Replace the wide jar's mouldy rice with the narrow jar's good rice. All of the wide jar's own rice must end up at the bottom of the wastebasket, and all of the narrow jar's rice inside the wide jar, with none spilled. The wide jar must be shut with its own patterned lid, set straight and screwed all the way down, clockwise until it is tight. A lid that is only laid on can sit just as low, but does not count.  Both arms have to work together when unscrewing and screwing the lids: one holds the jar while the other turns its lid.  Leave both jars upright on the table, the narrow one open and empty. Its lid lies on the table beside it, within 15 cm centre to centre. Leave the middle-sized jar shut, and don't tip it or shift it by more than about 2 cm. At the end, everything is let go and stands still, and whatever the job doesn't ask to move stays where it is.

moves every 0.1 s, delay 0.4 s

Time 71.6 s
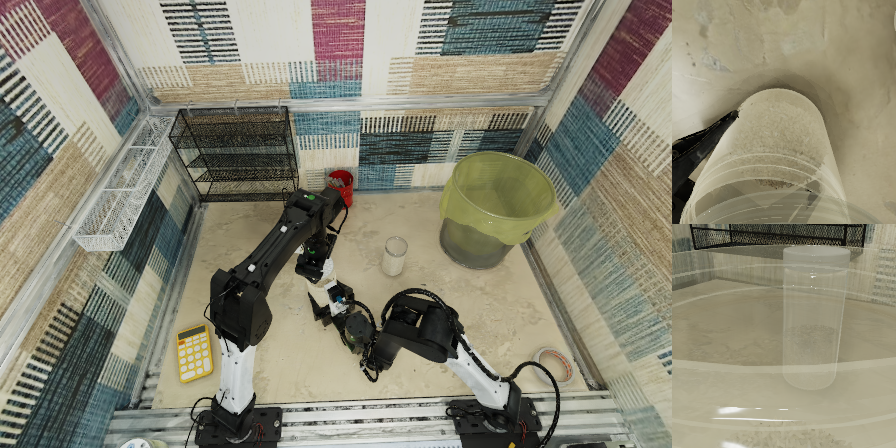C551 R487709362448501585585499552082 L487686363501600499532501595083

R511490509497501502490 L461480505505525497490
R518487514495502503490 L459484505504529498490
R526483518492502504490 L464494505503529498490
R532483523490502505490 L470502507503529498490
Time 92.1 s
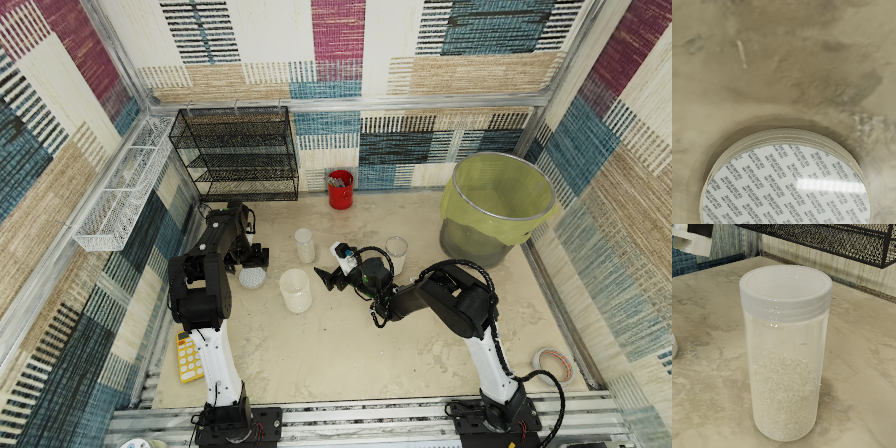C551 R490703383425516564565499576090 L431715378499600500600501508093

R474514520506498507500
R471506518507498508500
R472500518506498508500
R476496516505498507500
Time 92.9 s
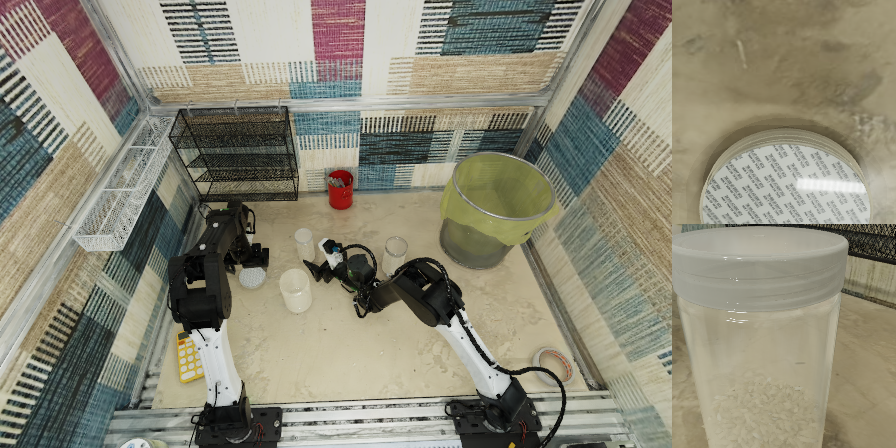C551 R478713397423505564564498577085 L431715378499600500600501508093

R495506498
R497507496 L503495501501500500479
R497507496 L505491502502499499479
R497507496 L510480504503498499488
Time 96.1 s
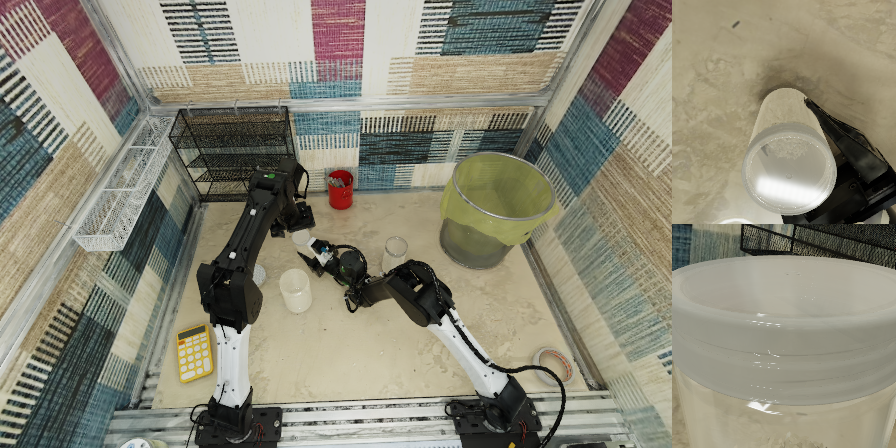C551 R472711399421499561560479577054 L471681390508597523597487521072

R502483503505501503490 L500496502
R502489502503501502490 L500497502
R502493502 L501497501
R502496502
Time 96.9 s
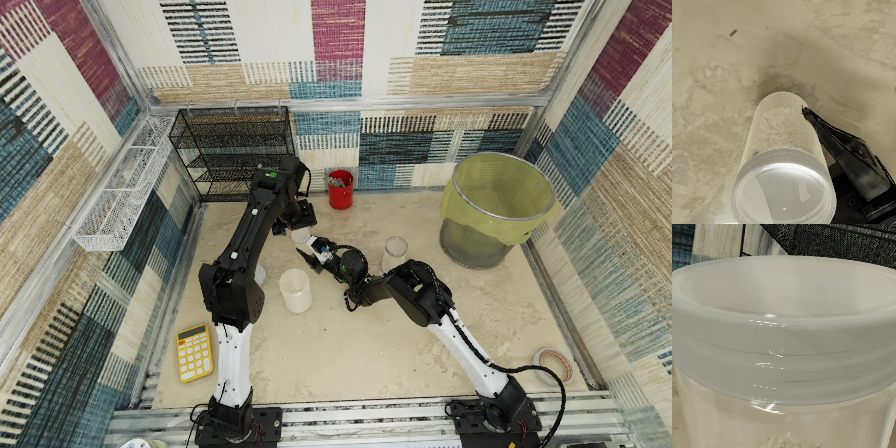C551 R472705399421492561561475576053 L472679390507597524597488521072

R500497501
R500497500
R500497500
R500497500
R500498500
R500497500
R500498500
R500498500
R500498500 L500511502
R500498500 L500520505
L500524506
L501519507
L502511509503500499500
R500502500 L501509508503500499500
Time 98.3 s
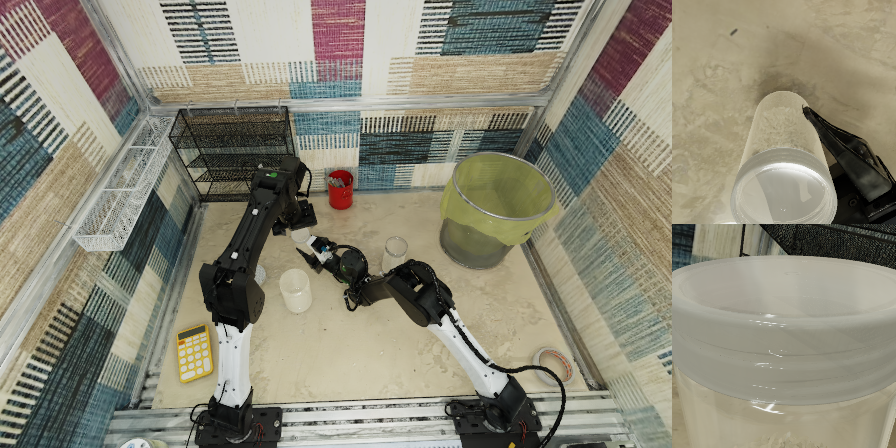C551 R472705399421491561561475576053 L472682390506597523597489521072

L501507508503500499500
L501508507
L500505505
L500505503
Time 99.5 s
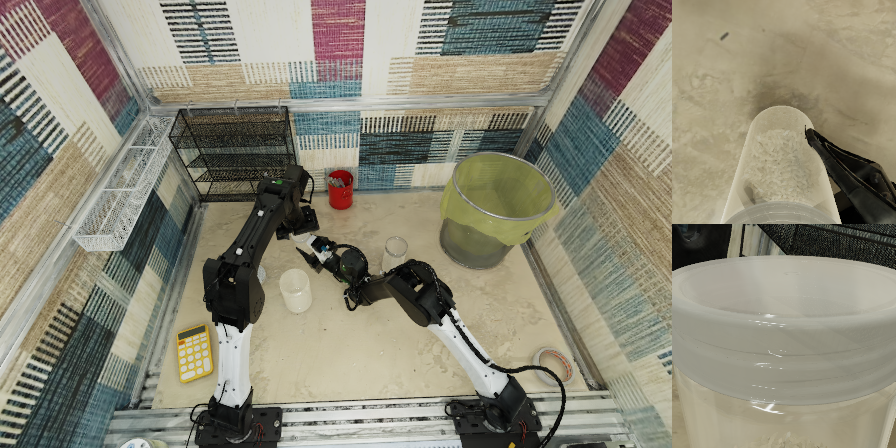C551 R472704399421491561561475576053 L472689393507597524597488521072

L500499500500500499460
L500499499499483495490
L502499499498466490490
L501499499496446485490
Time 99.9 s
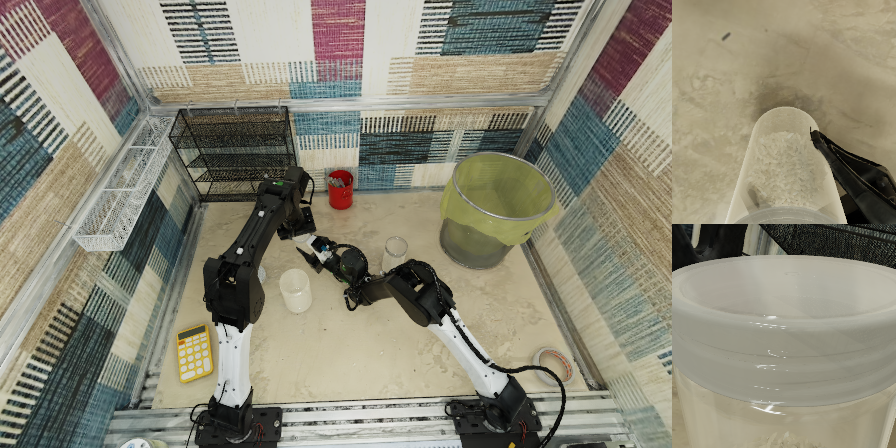C551 R472705399421492561561475575053 L472690393506597524597489521055

R500498499 L500497499495433481490
R500497499 L500496499495425479490
R500497500 L500496499494422478490
R500497499 L500497499495425479490
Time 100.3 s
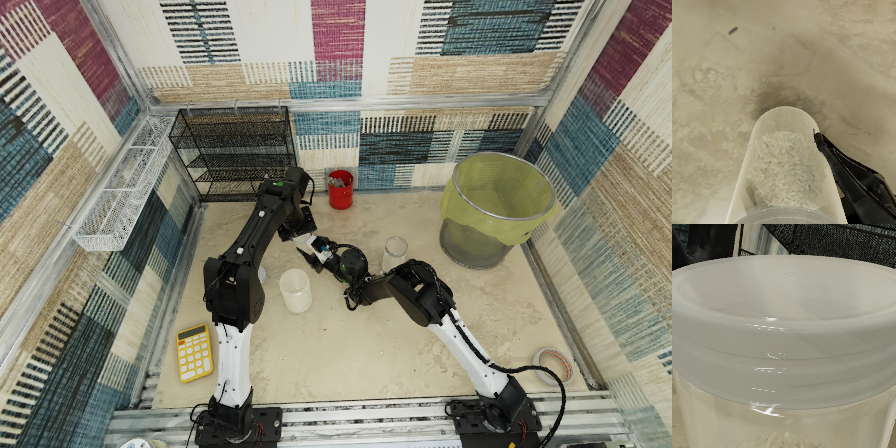C551 R472706399421493561561475576053 L472690393506597524590484541055

R500497499 L499496498495429480490
R500497499 L499497498496449486490
R500496499 L499496498497468491490
R500496499 L499493496498483496490
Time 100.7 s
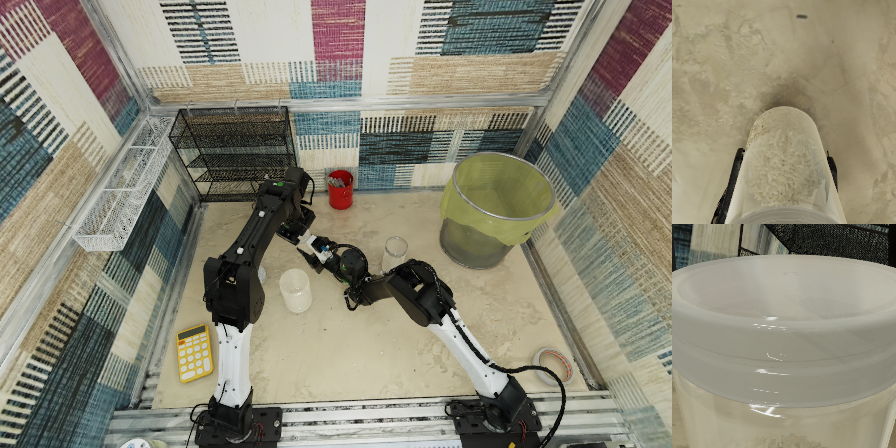C551 R472706400421493561561475576053 L473690394507597524537475589055

R499496499 L499490495499491498490
R499496499 L498487495499494499490
R500496500 L497484494499494499490
R500498500 L496483494499495500490
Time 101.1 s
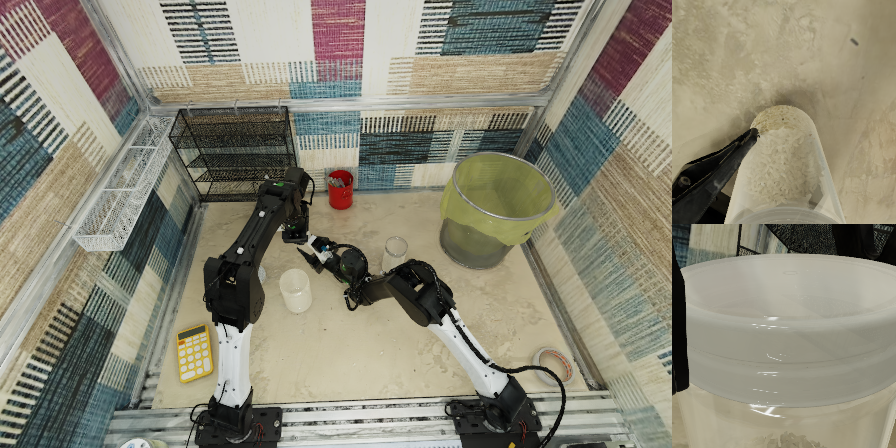C551 R472706399421494561561476576053 L473690394508597524498476597055

L496484493500496500490
R499505501 L496486494
R499507501498500497490 L496485494
R499507501498500498490 L495482494
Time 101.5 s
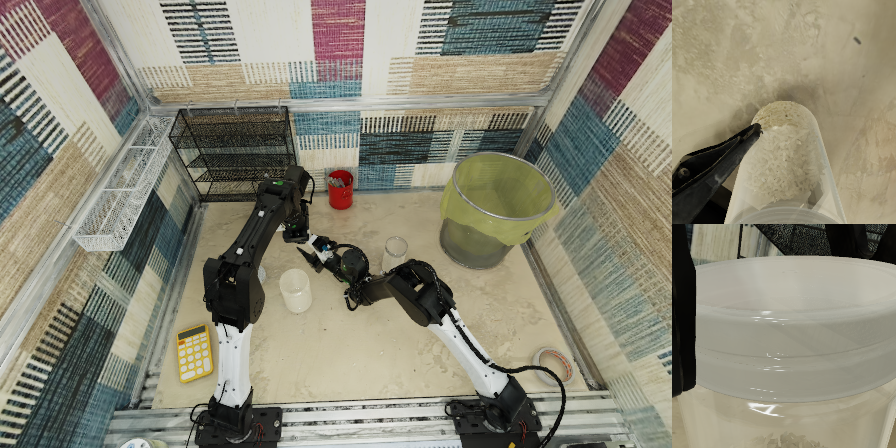C551 R472704399421490561561476575053 L474688394509597524494476597055

R499507501498500498490 L495480494
R499506501498500498490 L496481494
R499506501498500498490 L496486494
R499506501 L496488495
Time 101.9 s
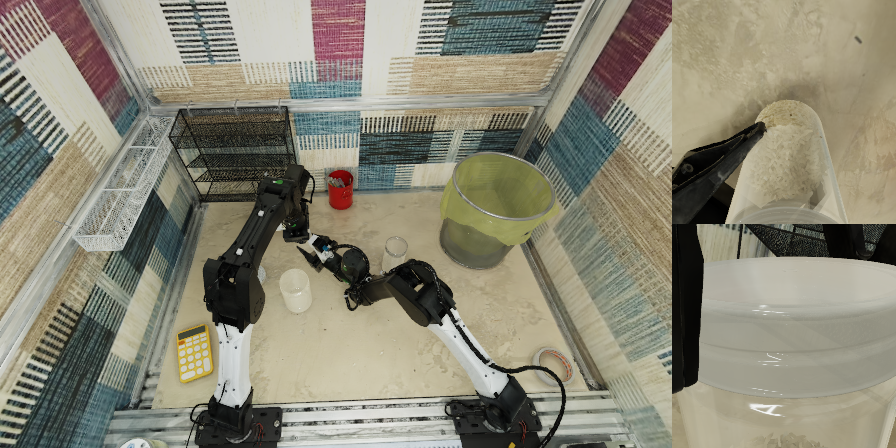C551 R472703399421489561561475575053 L474687393509597524493476597055

R499505500 L497488495
R499503500 L497488495
L497488496
L497488496
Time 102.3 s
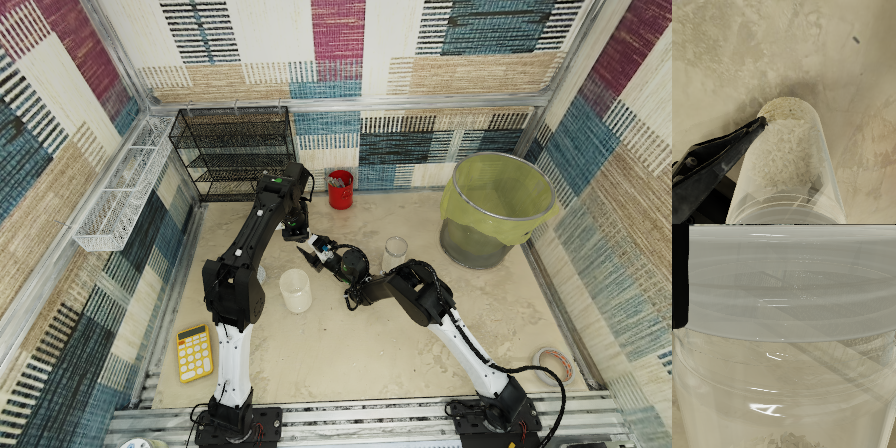C551 R472704399421490561561475575053 L474686393508597524493477597055

L497489498
L497492498
L498493499
L498494500
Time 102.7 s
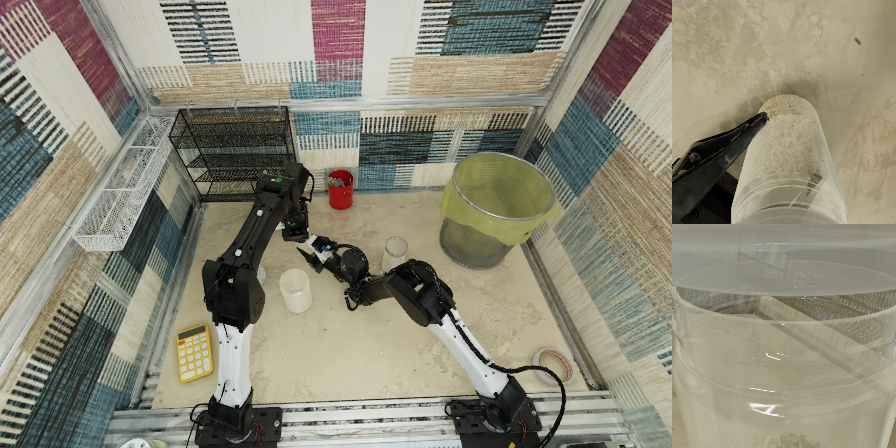C551 R472705399421492561561476575053 L473685392508597524492477597055

L499496500
hold
hold
L500502501
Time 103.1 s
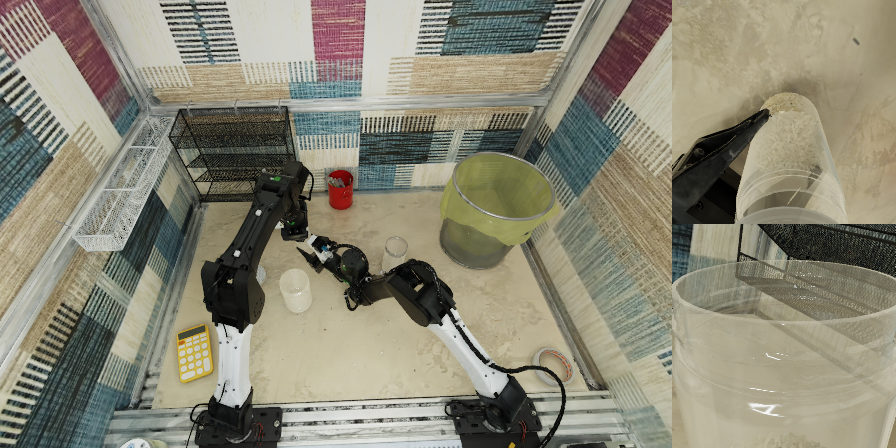C551 R472705399421492561561475575053 L473683392508597524492476597055

L500502501
L500502500
L500502500
L500502500
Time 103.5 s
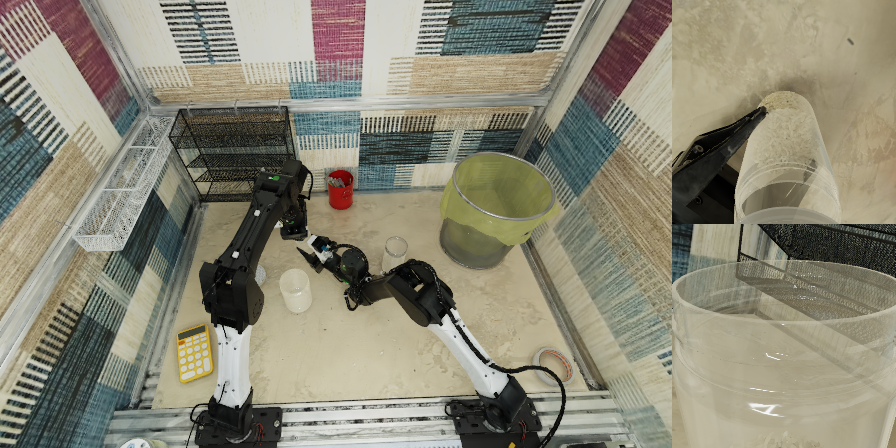C551 R472705399421492561561475575053 L473682392508596525492476597055

L499502500
L500502500
L500502500
L496501499
L492499498498500500490
L482495496497498501490
L473492493496497501490
L463494493495497501490
L458498492493497501490
L471499493495499500490
L477507496494499500490
L482519499492500500490
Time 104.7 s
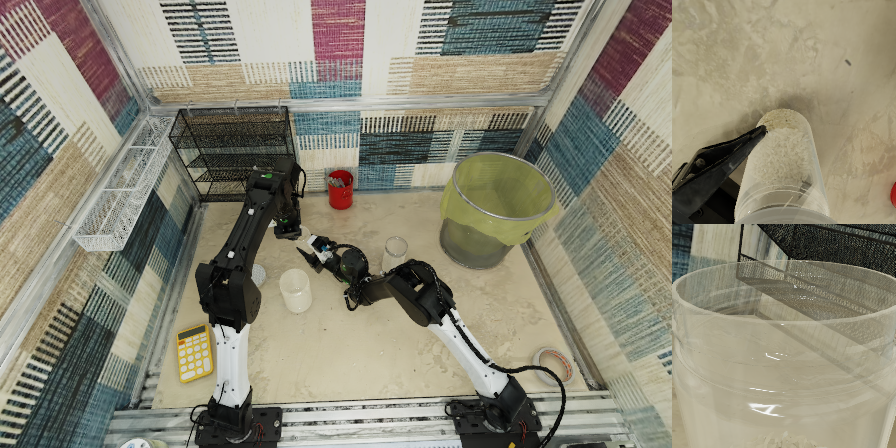C551 R472705399421492561561475575053 L465681391506597523487478597055

L484532503491499500490
L485544508489499500490
L487552510488499500490
L493558511488499500490
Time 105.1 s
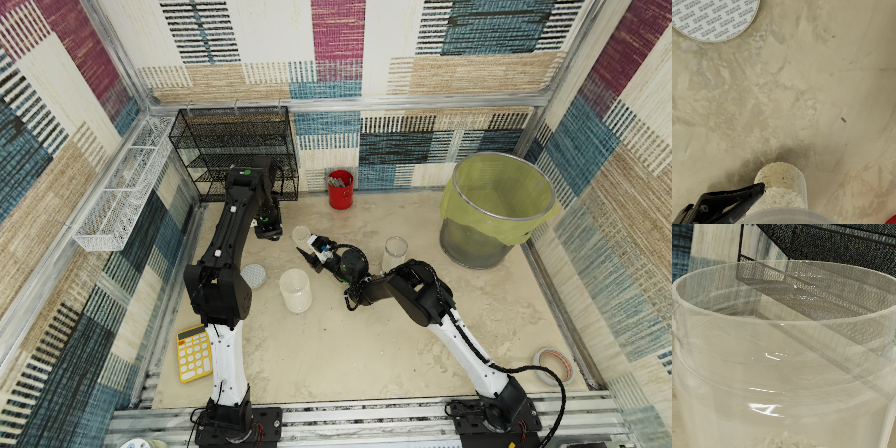C551 R472705399421491561561475575053 L454680390503598519483481597055

L496557513491499499490
L498556514492499499490
L498545510494499499490
L500549509493499500490
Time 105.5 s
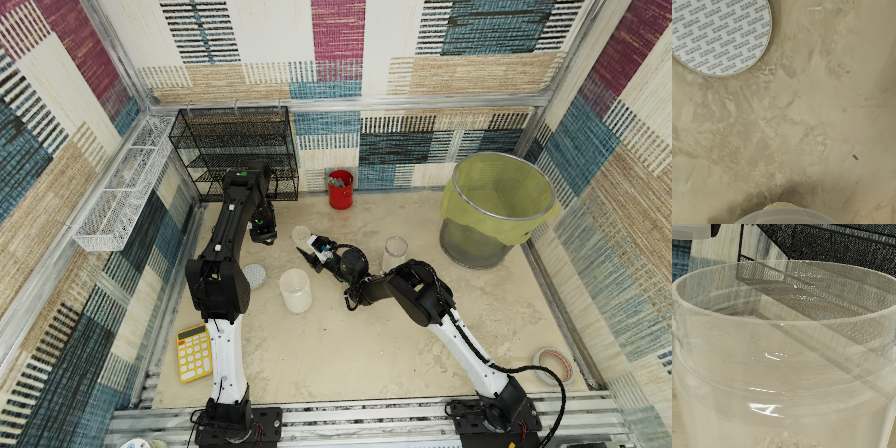C551 R472705399421491561561475575053 L449691392501599510479490597055

L501551509494499500490
L501548507494499500490
L501551504494499500490
L501551501495499500490
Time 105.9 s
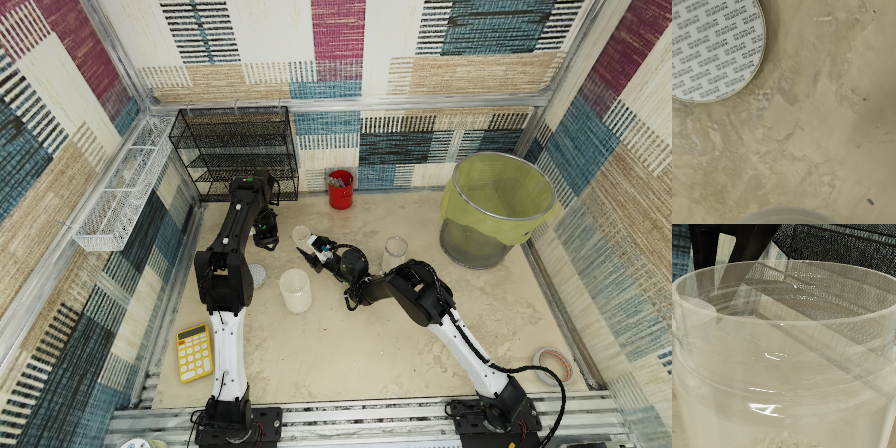C551 R472705399421491561561475575053 L448702395501600506478494597055

L501547500496499500490
L501543501497499500490
L501535502
L501531501
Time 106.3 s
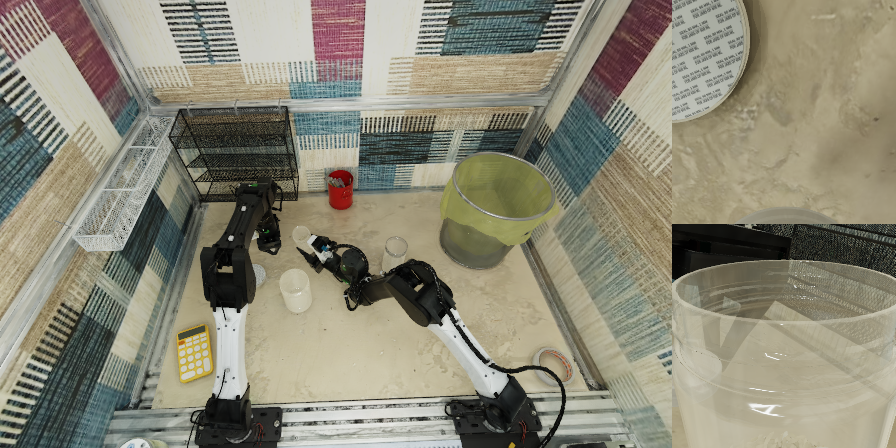C551 R472705399421491561561475575053 L448712397501600503478497597055

L501527499496500500490
L501524497496500500490
L501522496495500500490
L500521496495500500490
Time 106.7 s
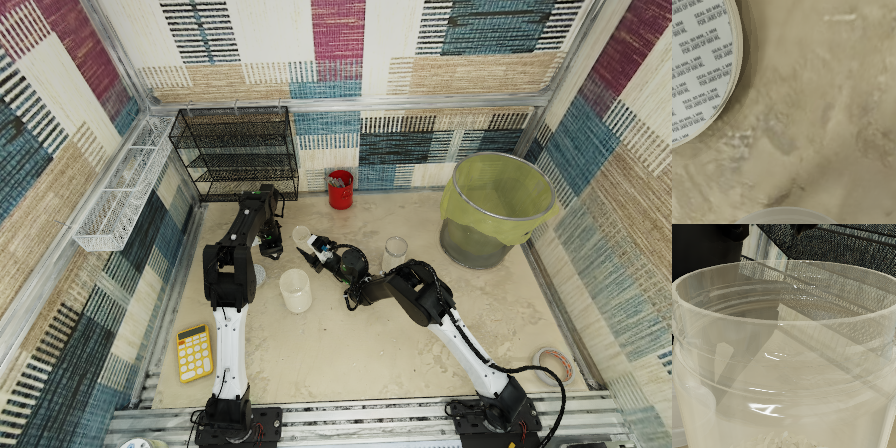C551 R472705399421491561561475575053 L448718398501600504477496597055

L500521495495500500490
L500521495495500500490
R501500500501500498490 L500518496496500500522
R501498499501500497490 L501511497497500500522
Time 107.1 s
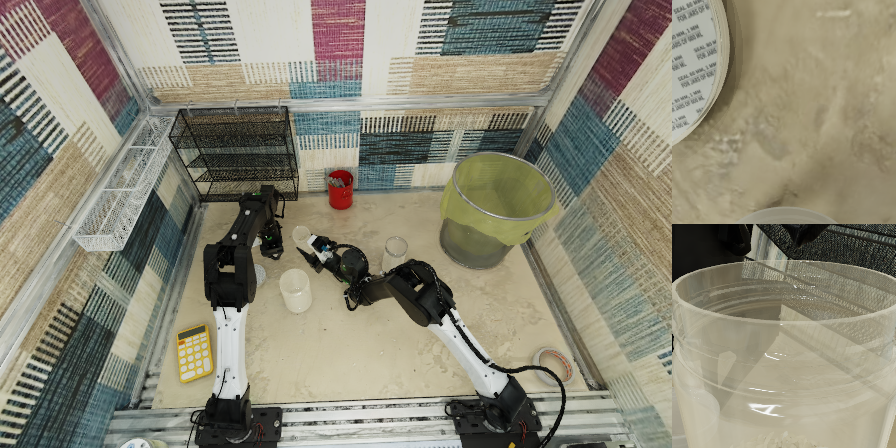C551 R472705399421491561561475575053 L448719398501600504477496597055

R503496497503500493490 L501498498499500500519
R505494495504500490490 L501487499
R508491492506500486490 L500475499
R511487490508500482490 L500463498500501500500
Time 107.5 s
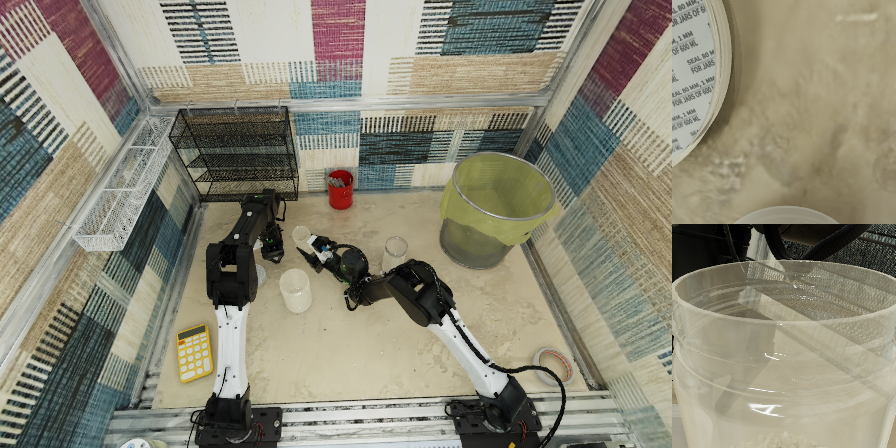C551 R472705399421491561561474575053 L448724397500600500477500597075

R513486489510500479490 L499462497500506500500
R514488487511500476490 L497467493500511500500
R515491487511500475490 L495477487498517500500
R516495486511500473490 L492479486499522500500
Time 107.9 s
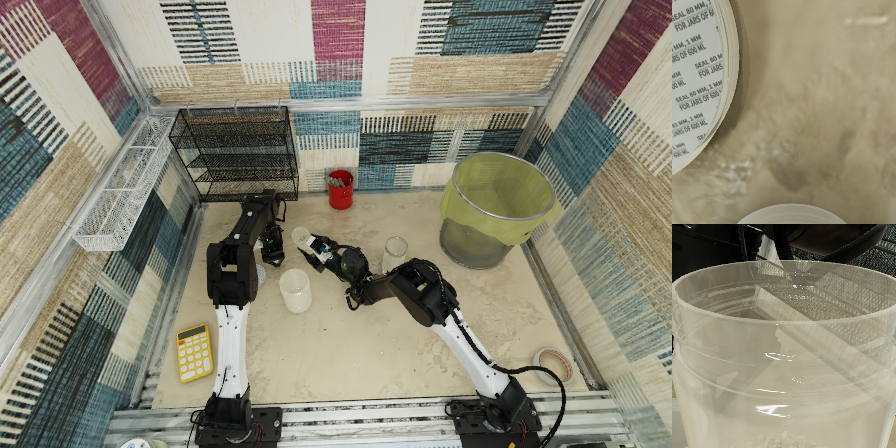C551 R473702398421495561558464573053 L448721398500600501477500597075

R517498484510500472490 L490478486500526500500
R517500483510501472490 L490476486502529500500
R517501481510501472490 L491474489504531499500
R516501479510500472490 L492474491505532499500
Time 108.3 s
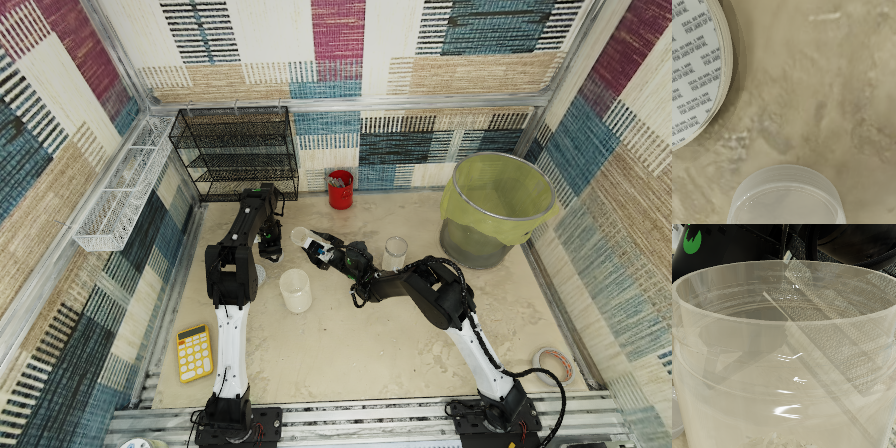C551 R477694394421503561549444566053 L447717396500600499489501599075

R516503478510500472490 L492476495506532499500
R516503478510500472490 L491479495506532499500
R517505477510500472490 L491480495506532499500
R517507477510500471490 L491480496507532498500
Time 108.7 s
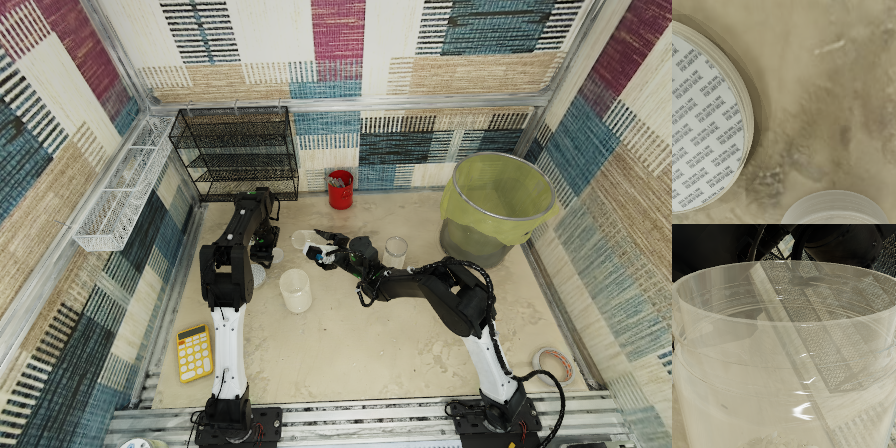C551 R481689390424513563534426557053 L444717391500600495515505599075

R516510477509501472490 L491480497507533498500
R514513478508501474490 L491480497508533498500
R512516480507501477490 L492481497507533498518
R512518482505500479490 L493481496507533499518
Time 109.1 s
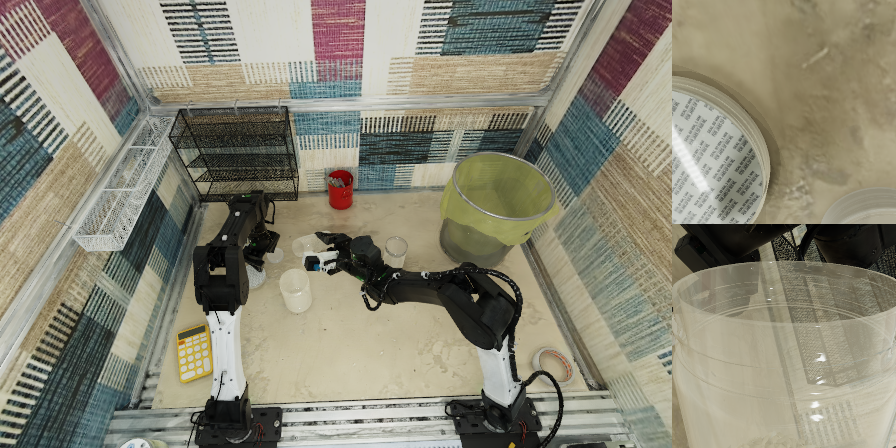C551 R484685383427522565516413546053 L441717387500600493542506590075

R511517488502500484490 L493481497508533499510
R510514493500501489490 L492482496507532499500
R509511495499501493490 L491482497508532499500
R508510496499500495490 L490483498508531499500
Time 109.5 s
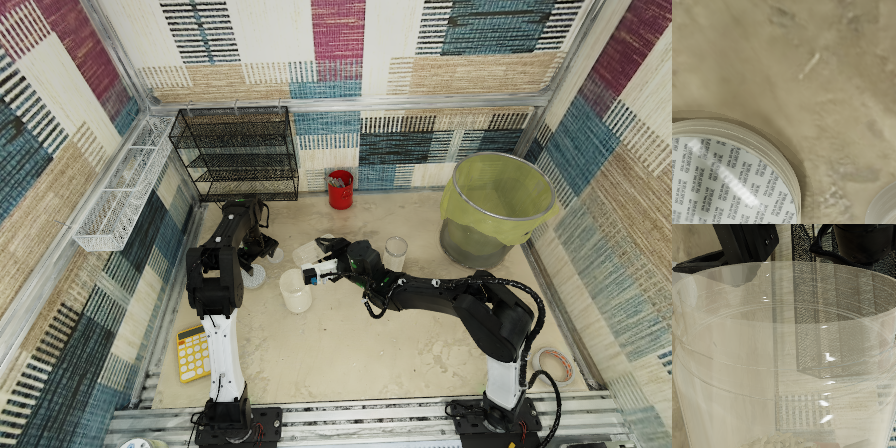C551 R485684378432528568498407537053 L438717384500600493567505574093

R506509495498500497490 L493483501507524499500
R506508495498500497490 L495483502507522499500
R505507496498500498490 L496483503508520499500
R503504497 L495484501507519499500
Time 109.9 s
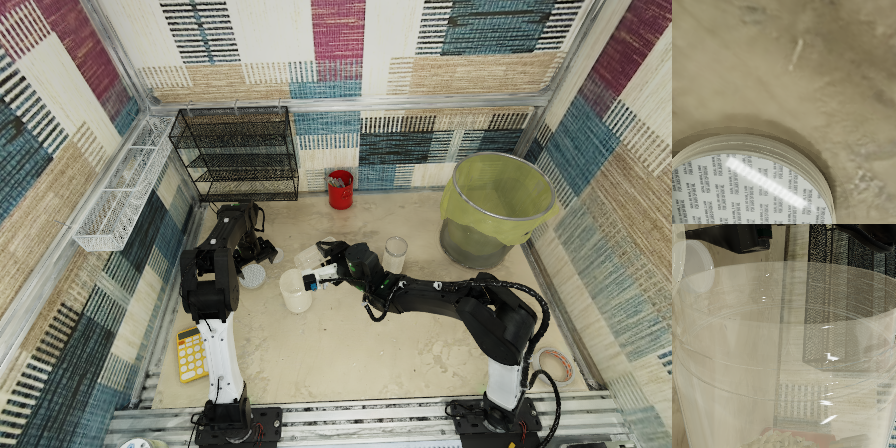C551 R487686377435532569492407535053 L435718380500600494585504552093

R501502498 L496483502507515499500
L495483504508514499500
L496484502507515500500
L496484502507514500500
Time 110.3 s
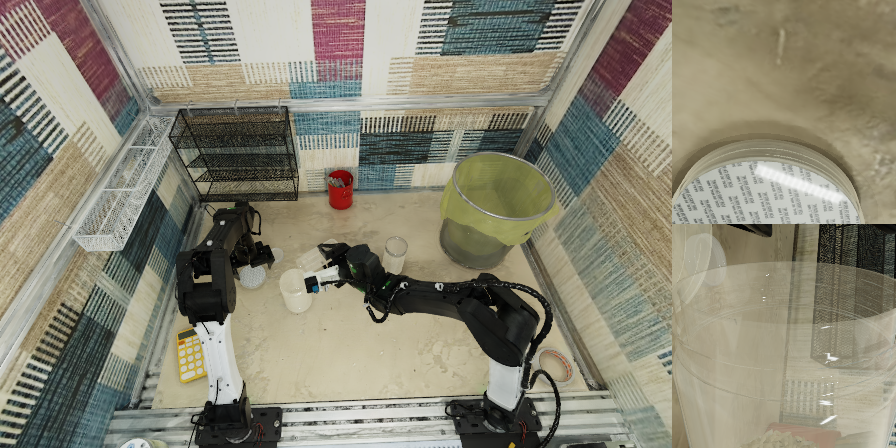C551 R488688376436534568489407536053 L433719378500600493593503535093

L497482505507510500500
L498481507508506500500
L498481507508504500500
L499481507507503500500
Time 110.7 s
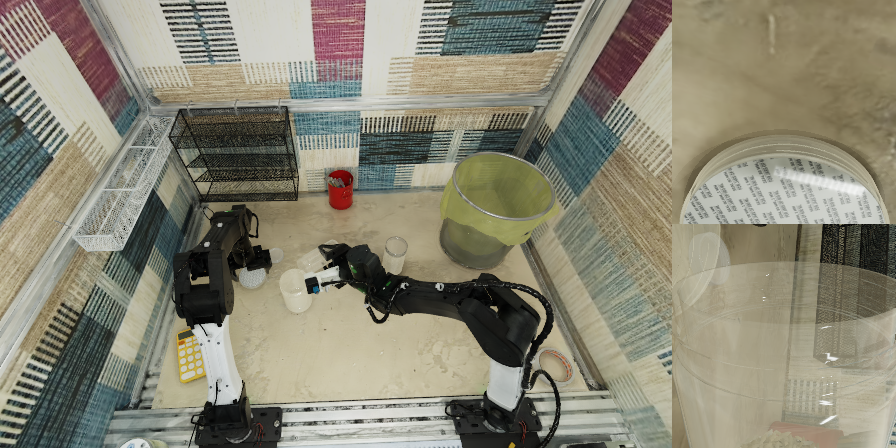C551 R488688376436534568489407536053 L432720376500600493597502524093

L499481506507502500500
L499483506506501500500
L500488505504501500500
L500496502
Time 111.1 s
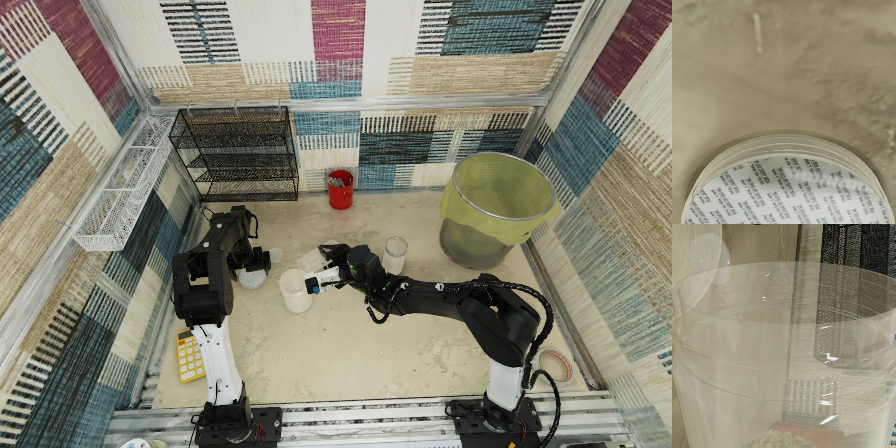C551 R488688376436535568489408536053 L431719376499600495598502519093

hold
L501502501
L501502501
hold
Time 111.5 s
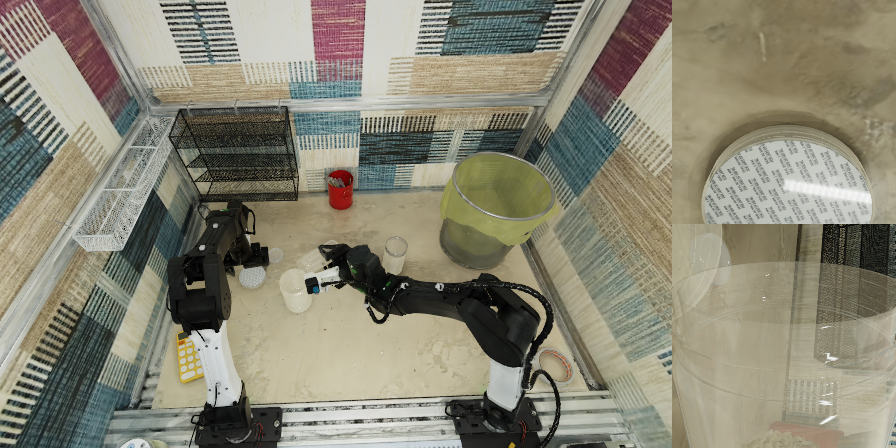C551 R488688376436535568489408536053 L431715378499600500598501518093

L501502501
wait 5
L500502500
L500503499
R500499500501500498490 L500509498
R500498500502500496490 L501516496
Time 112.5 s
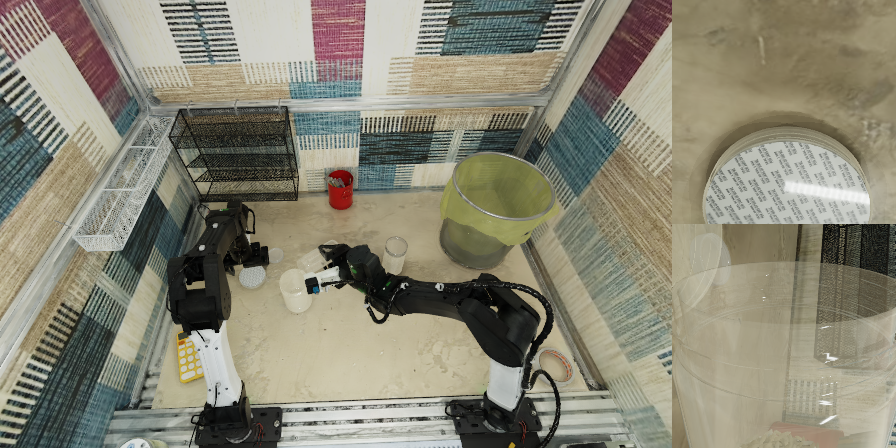C551 R488688376436535568489408536053 L431714378499600501598501518093

R500496499504500492490 L501520496
R500494499506501488490 L501524495
R499489499509501483490 L501523496
R497484500512501480490 L500521497
R497481501513502478490 L500516499
R498482501514502477490 L500513500
R499486501513502478490 L500510499
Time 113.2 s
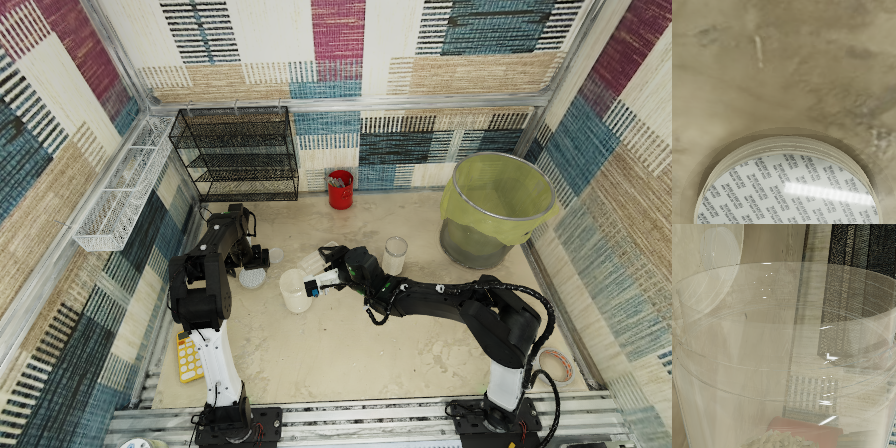C551 R488689374439538569481408534053 L431719378499600500598501518093

R501489501512502478490 L500508498
R501490502510502480490 L500506497
R500490503510502482490 L501505496
R500491503509502485490 L501506496
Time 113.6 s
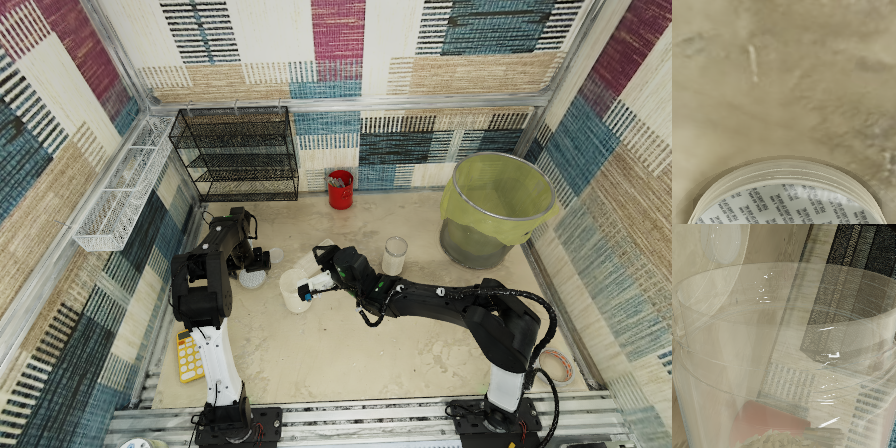C551 R486684372446540574465409523053 L431722378499600500598501518093

R500495503508502486490 L501506496
R500497503506502487490 L501505496
R499497503505502488490 L501504496
R498498504505502489490 L500503497
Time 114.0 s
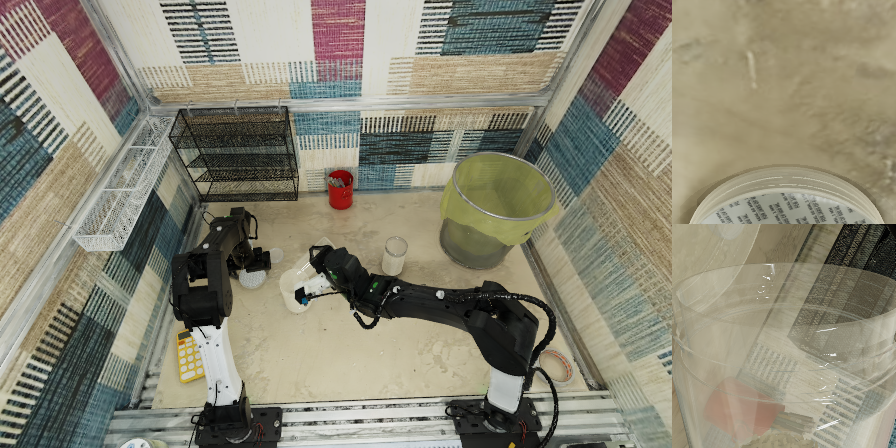C551 R485681372452540578452414515053 L431722379499600501598501518093

R498501503505501489490 L500502498
R497503503504501489490
R497504503504501489490
R496504503504501489490
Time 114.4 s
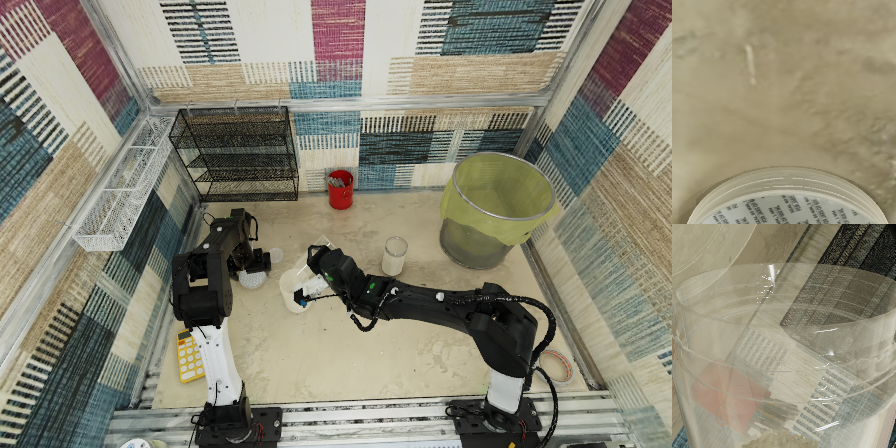C551 R485678371456539581446417511053 L431723378499600500598501518093

R496506503504501489490
R496508503503501488490
R496510504503502488490
R495510504503502488490
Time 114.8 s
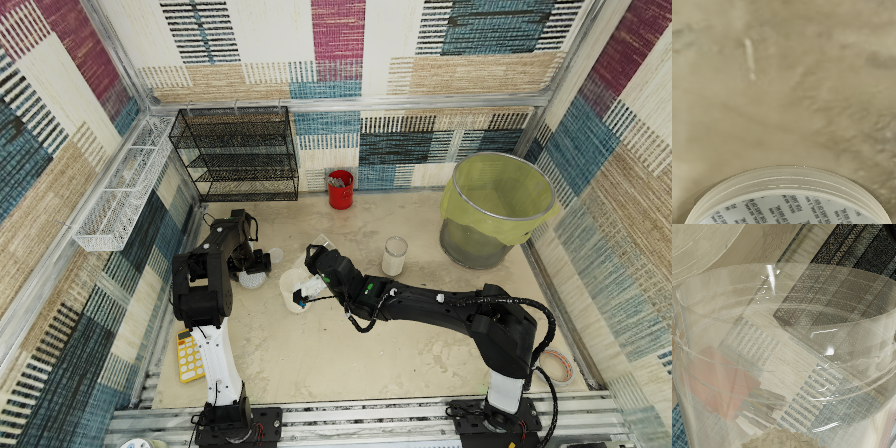C551 R484676370459538583441419508053 L431723378499600500598501518093

R496511503503501488490
R496511503503501488490
R496511503503501488490
R494510502504501487490
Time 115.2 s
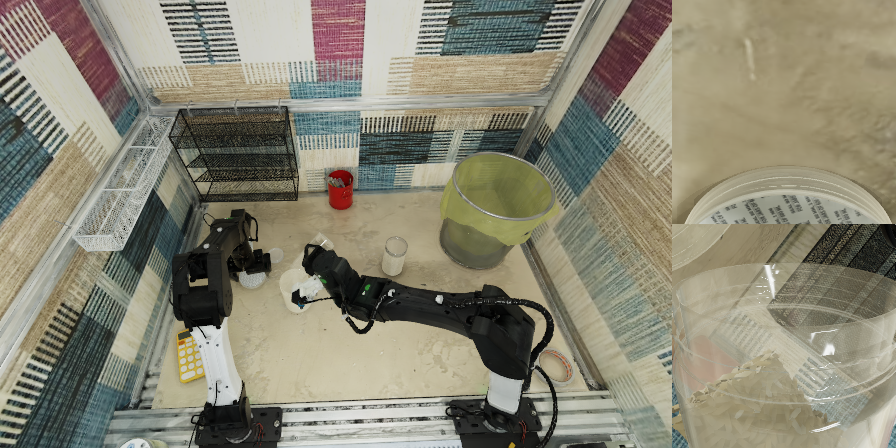C551 R484675370461537584437422505053 L431723378499600500598501518093

R494512502503501486490
R494515501503501485490
R496517501503502484490
R498519502502502485490
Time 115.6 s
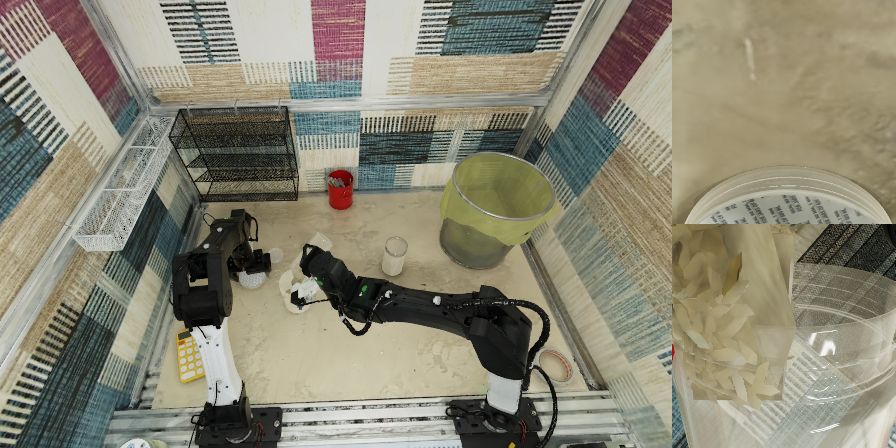C551 R483673370463535586434425502053 L431723378499600500598501518093

R499520503500501487490
R499520504499501489490
R499519504499501491490
R499519504499501491490
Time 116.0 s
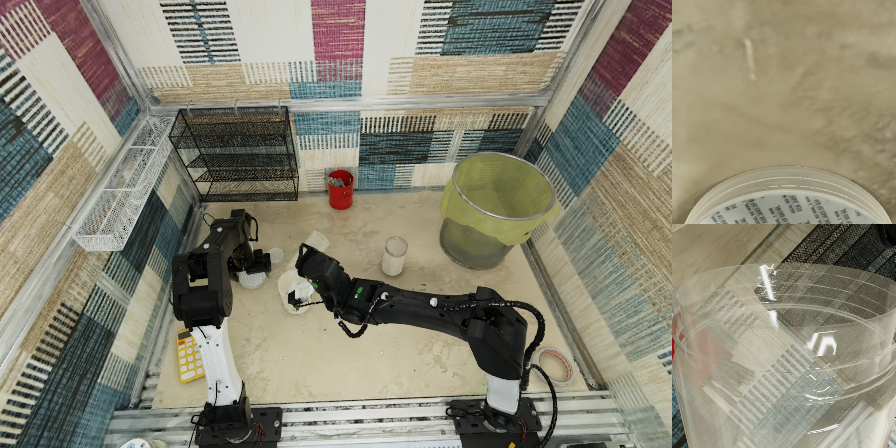C551 R481672369466533588429429500053 L431723378499600500598501518093

R499520504499501491490
R499518503498500492490
R500512502499500495490
R501503501
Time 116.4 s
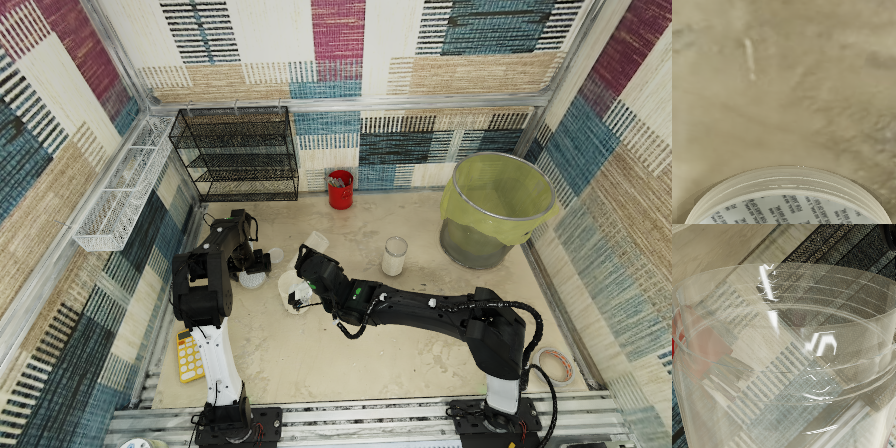C551 R481672369467533588428431499053 L431723378499600500598501518093

R501498501
R500497501
R500498501
R500498501
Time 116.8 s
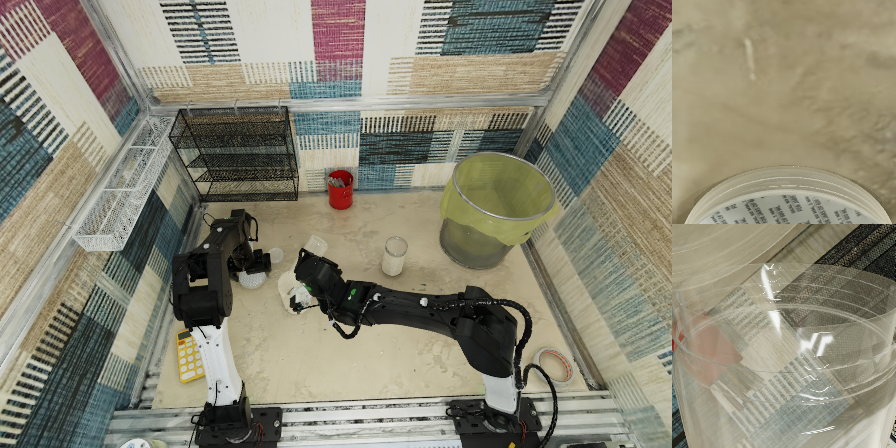C551 R481678369470537588423437500053 L431723378499600500598501518093

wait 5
R500493501 L500500500500500500460
R500487501 L500500500500500500460
R499486502499500504490 L500500500500500500460
R498488503497500507490 L500500500500500500460
R497494505495501512490 L500493500500500500460
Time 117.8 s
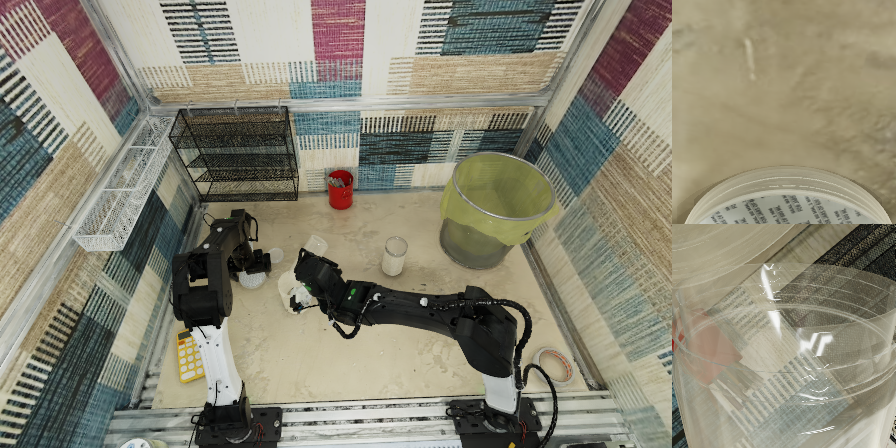C551 R481677369470537588423436500053 L431723378500600500598500518085

R494497507493500517490 L500487500
R492499511491500522490 L500475501501498500490
R489501513490500526490 L500464501501497500490
R486503513490499528490 L499460502502492500490
